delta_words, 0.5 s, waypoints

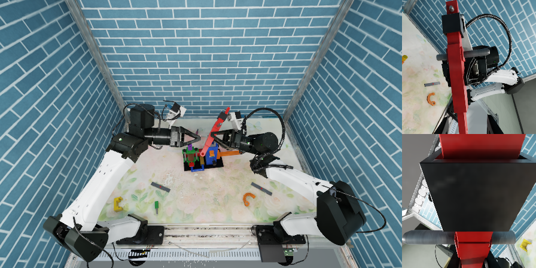R 41 464 383, -95 -28 11, -19 85 49, 18. L -21 447 355, 97 22 10, 24 -78 -57, 40. Camera 861, 0 77 64, 100 1 0

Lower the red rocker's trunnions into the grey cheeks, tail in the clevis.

R right 2 up 19 near 3 tipaway 6 cw 1 tipleft 4 close 18 L left 1 tipaway 0 open 1
